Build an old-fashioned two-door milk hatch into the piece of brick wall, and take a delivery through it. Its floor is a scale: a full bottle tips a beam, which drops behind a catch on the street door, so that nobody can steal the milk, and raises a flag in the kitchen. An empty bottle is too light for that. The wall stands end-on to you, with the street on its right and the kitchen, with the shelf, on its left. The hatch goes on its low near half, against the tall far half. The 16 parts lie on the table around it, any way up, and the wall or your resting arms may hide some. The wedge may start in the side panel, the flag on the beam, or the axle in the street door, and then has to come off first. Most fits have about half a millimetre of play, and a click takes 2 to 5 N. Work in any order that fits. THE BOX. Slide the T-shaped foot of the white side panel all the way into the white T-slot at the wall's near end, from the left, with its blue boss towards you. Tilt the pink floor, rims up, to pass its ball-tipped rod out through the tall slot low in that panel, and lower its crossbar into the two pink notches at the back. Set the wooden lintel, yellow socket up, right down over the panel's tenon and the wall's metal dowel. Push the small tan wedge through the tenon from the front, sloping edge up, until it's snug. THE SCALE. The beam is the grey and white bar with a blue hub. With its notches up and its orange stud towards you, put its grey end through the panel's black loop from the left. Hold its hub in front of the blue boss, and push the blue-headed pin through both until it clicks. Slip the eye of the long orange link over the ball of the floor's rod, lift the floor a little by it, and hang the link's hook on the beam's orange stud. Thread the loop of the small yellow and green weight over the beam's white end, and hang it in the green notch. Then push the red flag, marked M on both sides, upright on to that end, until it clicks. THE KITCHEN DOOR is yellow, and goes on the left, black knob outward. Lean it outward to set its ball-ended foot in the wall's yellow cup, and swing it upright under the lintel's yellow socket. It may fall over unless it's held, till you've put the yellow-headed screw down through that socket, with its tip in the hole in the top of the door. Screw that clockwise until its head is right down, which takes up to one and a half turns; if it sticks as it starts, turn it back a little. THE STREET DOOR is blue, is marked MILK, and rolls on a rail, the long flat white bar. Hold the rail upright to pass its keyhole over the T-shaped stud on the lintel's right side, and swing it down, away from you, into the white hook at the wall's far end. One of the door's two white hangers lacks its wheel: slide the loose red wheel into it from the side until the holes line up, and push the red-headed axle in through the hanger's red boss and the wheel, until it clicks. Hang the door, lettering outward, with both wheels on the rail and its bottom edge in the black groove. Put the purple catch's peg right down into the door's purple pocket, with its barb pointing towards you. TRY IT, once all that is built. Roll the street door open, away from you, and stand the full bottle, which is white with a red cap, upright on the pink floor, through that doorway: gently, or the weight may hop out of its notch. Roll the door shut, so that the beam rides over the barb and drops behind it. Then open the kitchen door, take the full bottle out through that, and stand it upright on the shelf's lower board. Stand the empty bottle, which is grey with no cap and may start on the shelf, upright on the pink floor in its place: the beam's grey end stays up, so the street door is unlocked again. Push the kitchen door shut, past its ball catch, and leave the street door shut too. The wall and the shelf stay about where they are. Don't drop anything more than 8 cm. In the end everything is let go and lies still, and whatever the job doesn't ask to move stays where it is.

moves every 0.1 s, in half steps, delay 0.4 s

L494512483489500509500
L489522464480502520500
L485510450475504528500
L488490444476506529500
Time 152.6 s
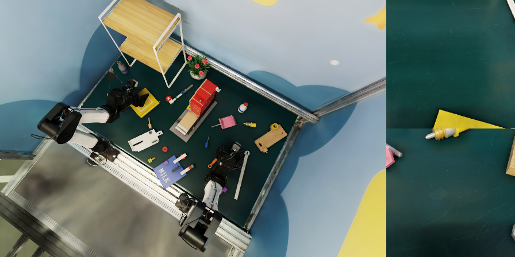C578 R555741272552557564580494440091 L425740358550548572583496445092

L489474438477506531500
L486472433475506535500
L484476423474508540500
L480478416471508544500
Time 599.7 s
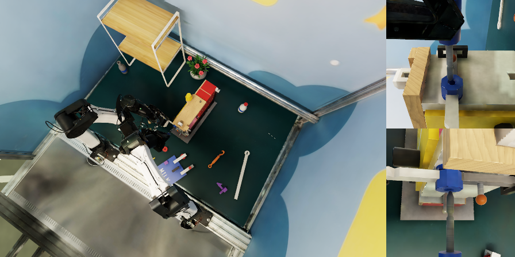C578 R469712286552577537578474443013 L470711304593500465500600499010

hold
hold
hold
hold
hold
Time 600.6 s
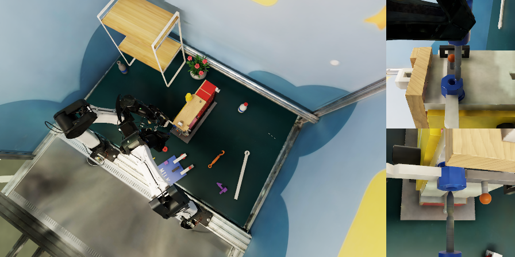C578 R469713286552577537578474443013 L470710304594500465500600499010

R500496500
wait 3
R503498501 L499502503
R506498501
R506498501
R506498501 L499502503
R505496504 L499504503
R506496506 L499502503
R506496506
R503496505
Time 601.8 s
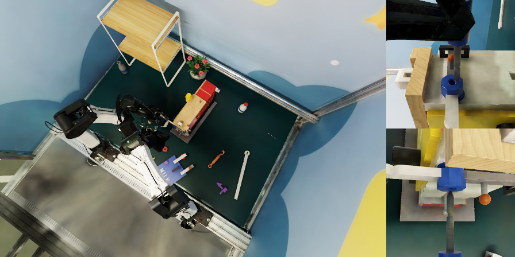C578 R469713286553576537578474443013 L470710304594500465500600499010

R504496507
R506496506
R506496506
R506496506
R506496506
R505496504
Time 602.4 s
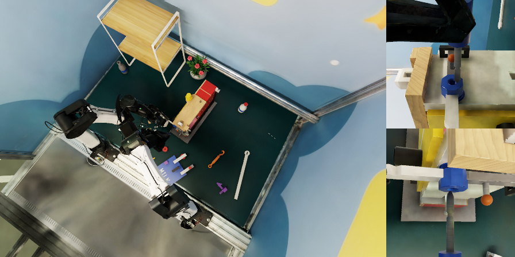C578 R469713286553576537578474443013 L470710304594500465500600499010

R505496504
R505496504
R502496503
R502496503
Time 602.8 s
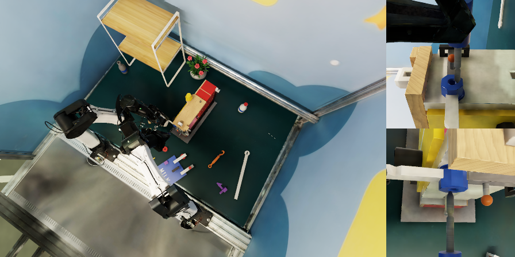C578 R469713286553576537578474443013 L470710305594500465500600499010

R502496503
R502496503
R502496503
R502496503
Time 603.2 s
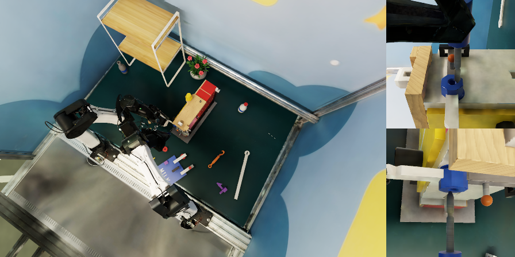C578 R469713286553576537578473444013 L470710305594500465500600500010

R502496503
R502496503
R502496503
R502496503
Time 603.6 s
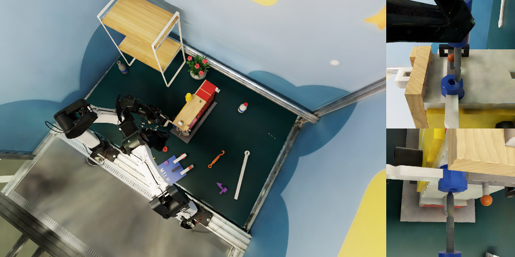C578 R469713286552577537578474444013 L470710305594500465500600500010

R501496502
R501496502
R501496502
R501496502
R501496502
R501496502
R501496502
R501496502
R501496502
R497496499
R495496496
R495496496
R491500494
R489502493
R489500493
R492502495 L501504502
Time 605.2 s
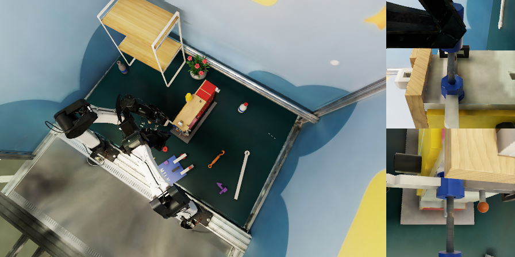C578 R470712287553576538578474443013 L470710305594500465500600499010

R495504496 L501506502
R496504498 L501506502
R496504498 L501506502
R495504496 L501506502
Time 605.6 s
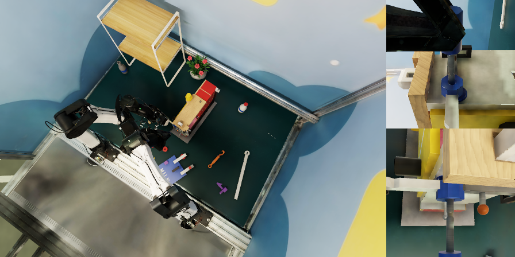C578 R470712287553576538578475443013 L470710305594499465501600500010

R494504494 L501506502
R494504494 L501506502
R494504494 L501506502
R494504494 L501506502
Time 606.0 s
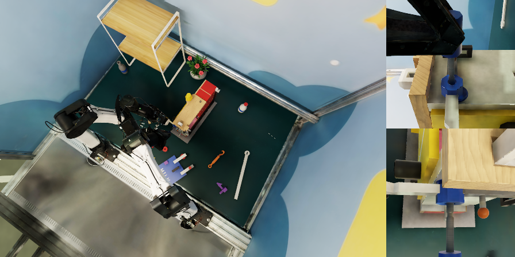C578 R470712288552576538578476442013 L470710305594499465501600500010

R494504494 L501506502
R494504494 L501506502
R494504494 L501504502
R497504495
R498504497
R500504496
R500504496
R501506497
R501506497
R501508497
R503510498
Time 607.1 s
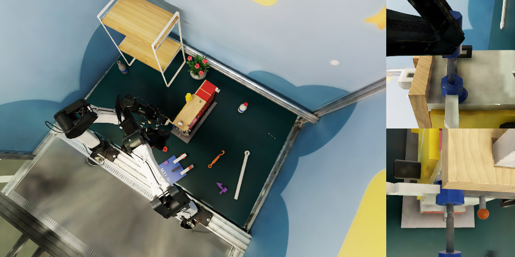C578 R470712288552576538578475443013 L470710305593499464501600500010

R503508498
R503508498
R503508498
R502508499
R502508499
R502508499
R502508499
R502508499
R502506499
R502504499
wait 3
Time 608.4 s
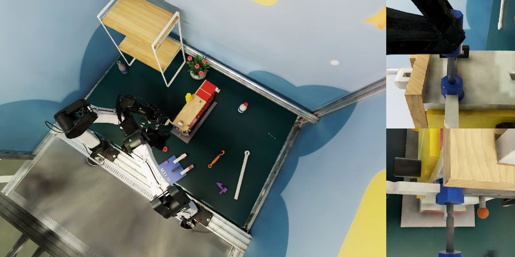C578 R470712288552576538578475443013 L470710305593500464500600499010

R503502501
R502502503
R503502505
R503502505
R504502507
R505502508
R506502510
R508504512
R508502512
R506502510
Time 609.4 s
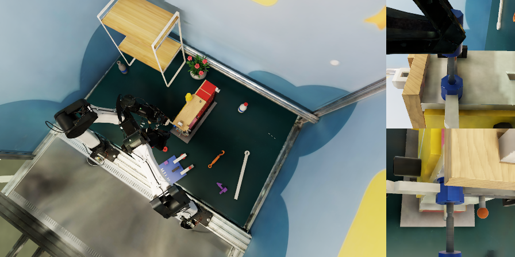C578 R470713288552576538578474443013 L470711305593500464499600499010

R505504508
R505504508
R505504508
R504502507
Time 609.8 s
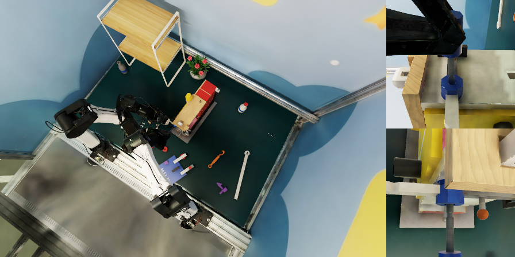C578 R471713288552576538579474444013 L470711305594500465499600499010

R502504503
hold
hold
hold
R502502503
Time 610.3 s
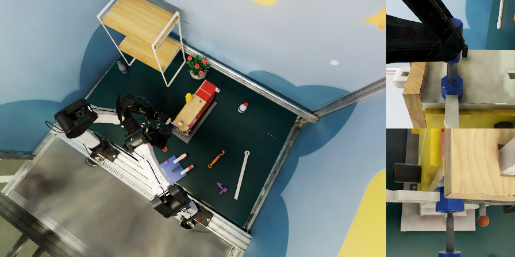C578 R471713289552576538578475443013 L470711305594500465499600499010

R503502505
R504502507
R504502507
R506502510
R509502511
R506502510
R500500500
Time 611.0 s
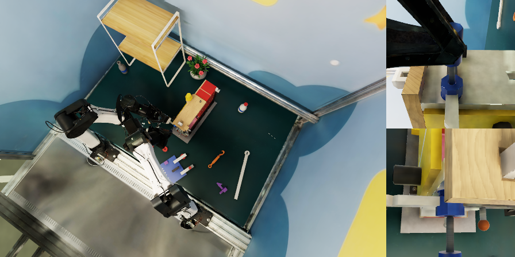C578 R471713290552576538578475443013 L470711305594500465499600499010

R500500500500500500490
hold
hold
L501498497502500499514
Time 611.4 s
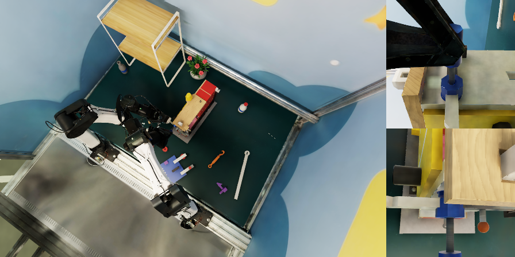C578 R472713290552576538579474444013 L470711305594500465499600499010

L501498494499500498506
L501500494499500498520
L501502497500500500512
L501506497497500502509
L501508497
L501508497
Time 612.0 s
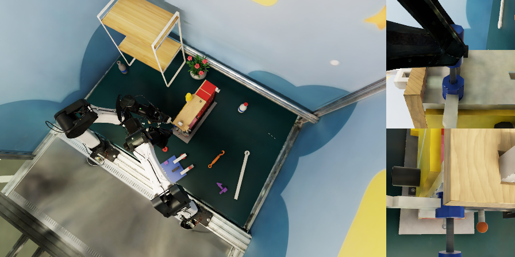C578 R472713290553576538579474444013 L470710305594500465500600500020

L501508497
L501508497
L501508497
L501504497
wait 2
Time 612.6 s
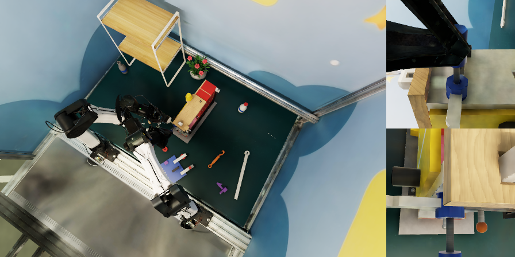C578 R472713290553576538578474444013 L470710305594499465501600500030

hold
hold
R497500502508500512490
R496500509517500523490
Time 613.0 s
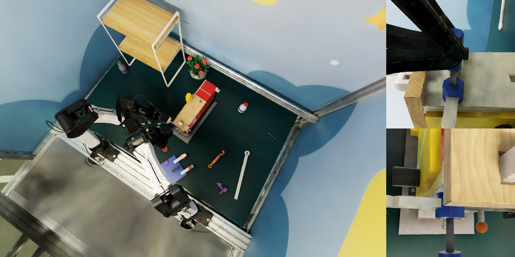C578 R472713290553576538578474444013 L470711304593499464500600499030

R505500497508500512490
R510498486494500499490
R510498489482500483490
R507496489473500472490
R499500503479498478490
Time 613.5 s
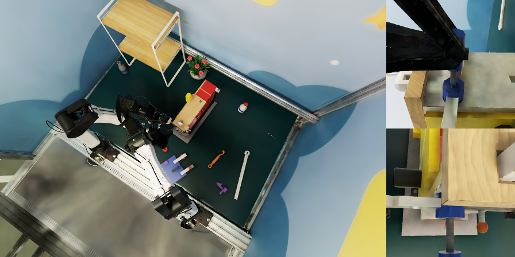C578 R472713290550576541579478443013 L470711304593499464500600499030

R489502512489498490490
R485502514507498515490
R482500521520498532490
R495500508523498535490
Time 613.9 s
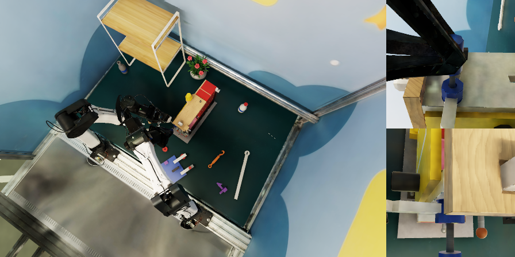C578 R473713291555575537577470444013 L470711304593500464500600499030

R504498495521500537490
R507498489501500513490
R509496480485500491490
R505498490474500474490
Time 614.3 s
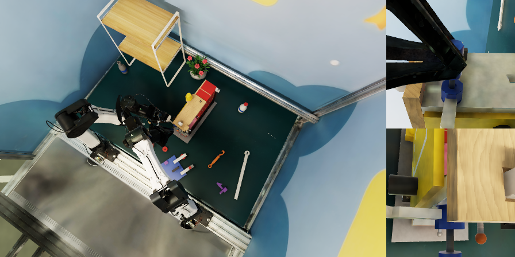C578 R473713292555574538577471444013 L470711304593500464500600498030

R502498496470500467490
R502500496475498471490
R499500498488500489490
R496502500502500506490
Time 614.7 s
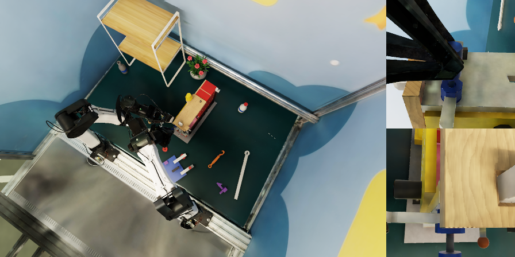C578 R474713292550576541579478443013 L470711304593500464500600498030

R492502505507500515490
R495502503510500520490
R499500498511500521490
R498500497508500521490
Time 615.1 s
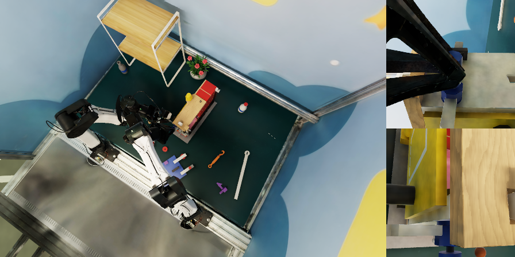C578 R475713293560573534575463446013 L470711304593500464500600498030

R497500499504500517490
R497500499500500512490
R497500499499500510490
R500500500500500500490
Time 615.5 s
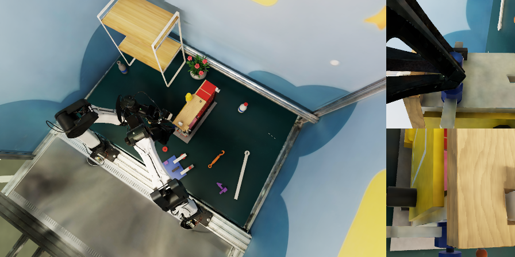C578 R475713294557573537577469444013 L470711304593500464500600498030

hold
hold
hold
hold
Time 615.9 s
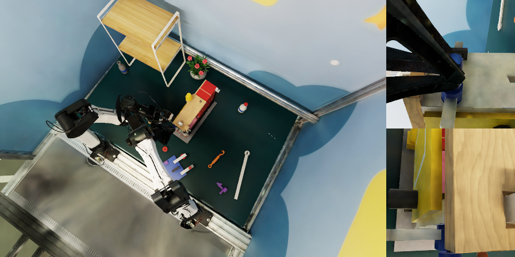C578 R475713294556574538577471443013 L470711304593500464500600498030

hold
hold
hold
R500500500500500500514
R499500498500500500512
R499500498500500500510
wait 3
R491490489 L480500506502504499514
R485482481497500499500 L460500509502506499514
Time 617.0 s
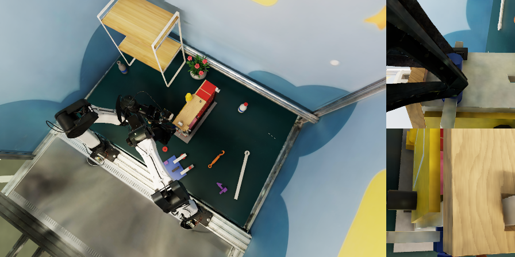C578 R475713294556574538577471443025 L470711304593500464500600499030

R482476476 L440504514501506502514
R474472478498500504500 L428506522499506503507
R475466461492502514500 L429514519494504509500
R481462444487504525500 L433526514486504516500
R505472426482506535500 L452534499481504522500
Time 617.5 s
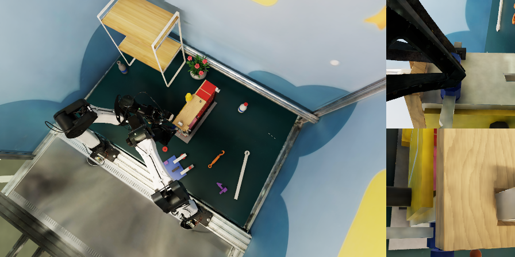C578 R475713292557574536577469444025 L467711305593500464499600498045

R524472414481508545500 L471536488477506524500
R528474425485506543500 L487534482481506522500
R540484432485506543500 L491534486481506519500
R539500438481502541500 L494534487484506515500
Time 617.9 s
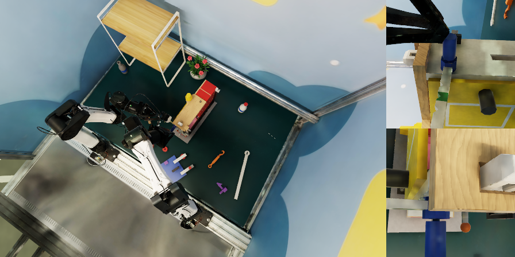C578 R473710288555577532577468445025 L457712309594502466496600495049

R531508445481498538500 L495528489487506513500
R535508461484496538500 L497532495489506509500
R539514473488494541500 L498538501492506505500
R545518478490494540500 L500540504493506504500
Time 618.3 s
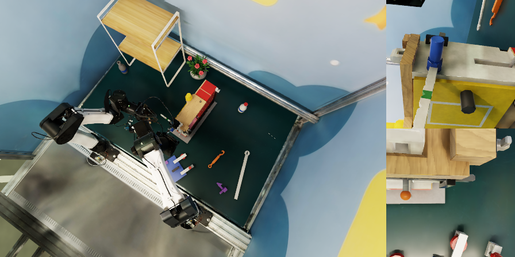C578 R479706278544586525579477443025 L454715308593508465488599488049

R547522484490494537500 L500532504494504502500
R544522491493492538500 L499514503
R548526493493494538500
R529516498498492530500 L498504501
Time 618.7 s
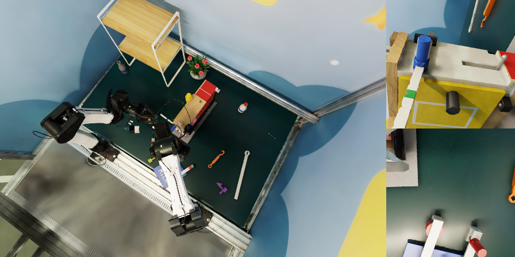C578 R492710269531595511579481441025 L454719308593511464482597482049

R528514499498492530506 L497508499
R532518499496494531506 L497508499496504500500
R548528493493498533500 L497508499
R537528495493498526500
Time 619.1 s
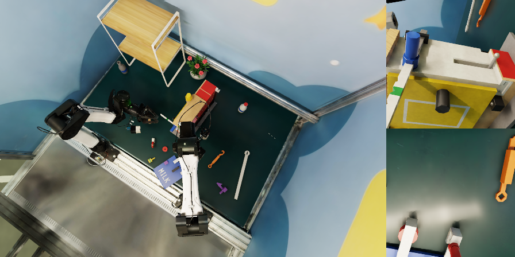C578 R504715266518598501578486439025 L455721308593511464482597483049

R535532495491496527500
R536530496491498527500
R546532494490502530500
R543522497493504526500
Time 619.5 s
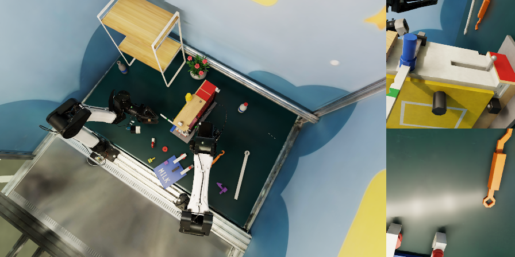C578 R514718264507600496577492436030 L454722307592510462482597481049

R531512504498502523500
R523504509500500519500
R520504509502502518500
R517504508501502516500
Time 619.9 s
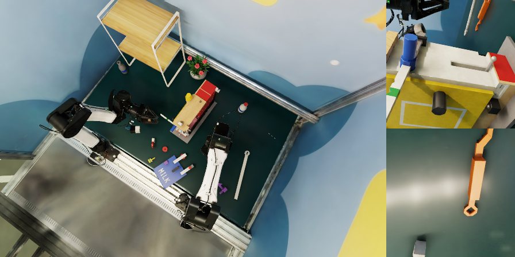C578 R523725261498599487575493434030 L454722307592510462482597481049

R511502507502502515500
R506498510504500514500
R504496510504500514500
R504496510504502514500
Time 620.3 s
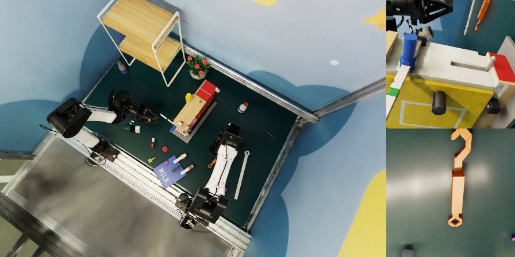C578 R530728261492598483573494432030 L454722307592510462482596481049

R504496510503502512500
R503498508503502512500
R496496509503502512500
R494492509505500511500
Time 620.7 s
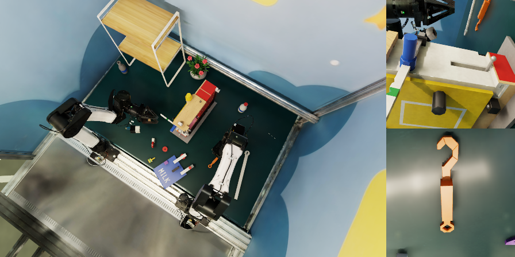C578 R533729260489598481572495431030 L454722308592510462482596481049

R490490511506500510500
R489490512506500510500
R489490512505500508500
R489490512505500508500
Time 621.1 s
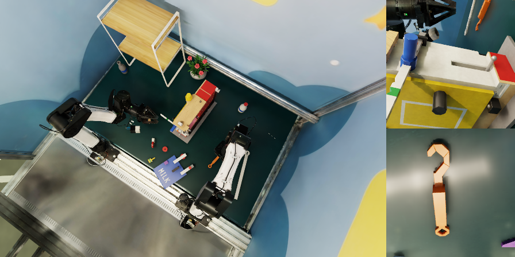C578 R535730260487597480571495430030 L454722308592510462482597481049

R491492508505500508500
R493496504503500505500
R494498502
hold
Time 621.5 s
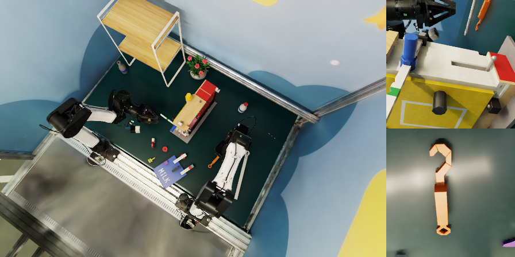C578 R535730261486597481571496430030 L454722308592510462482597481049

hold
hold
hold
R501530509505498497500
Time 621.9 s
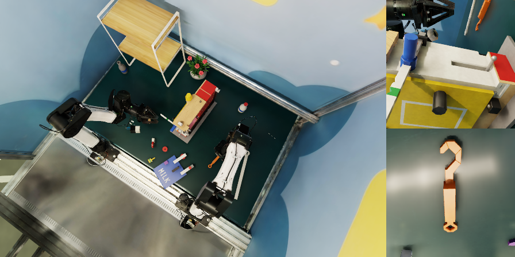C578 R534729261483597482571500430030 L454722308592510462482597481049

R502558515508496495500
R502562515510498494500
R501568509507498496500
R498564508507496496500
R494564502
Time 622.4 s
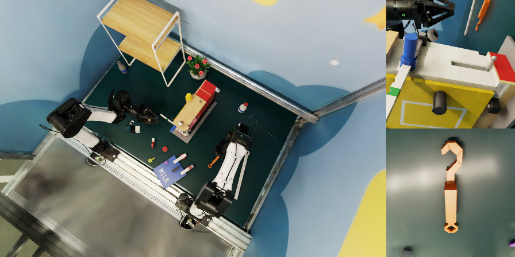C578 R534729262483597483571500430030 L454722308592510462482597481049

R494550502
R494540499502498499500
R494536499
R491536494498498501500
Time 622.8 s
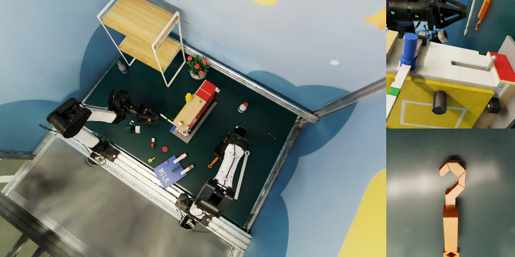C578 R534739261484597484572501430030 L454722308592510462482597481049

R489534490
R490530492496498500500
R490528492
R490528492
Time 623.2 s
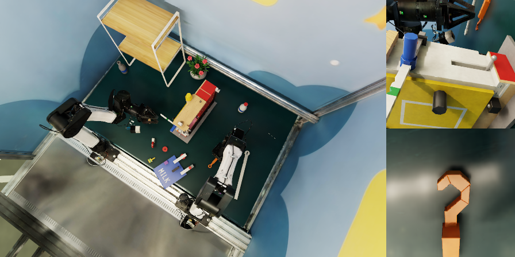C578 R533744260484597485572501431030 L454722308592510462482597481049

R489528490498498501500
R492524491
R494518494
R495514496
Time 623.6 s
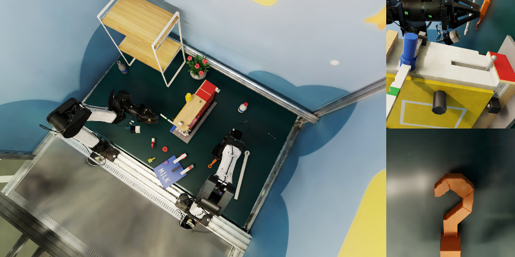C578 R532747260483597483572500431030 L454722308592510462482597481049

R495514496
R495512496
R494512494
R495510496
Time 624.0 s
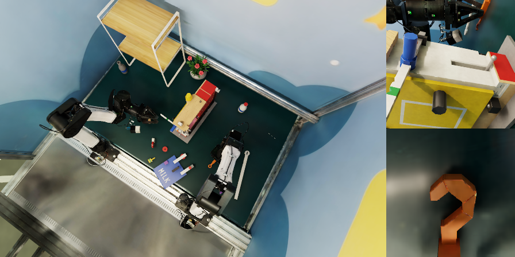C578 R532749259483597483572500431030 L454722308592510462482597481049

R496508500
R498504501
hold
hold
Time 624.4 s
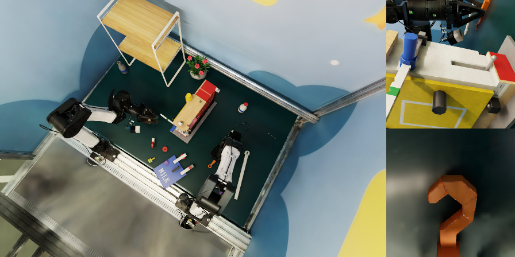C578 R531749258483597483572500431030 L454722308592510462482597481049

hold
hold
R500498500497500499487
R499498498497502499487
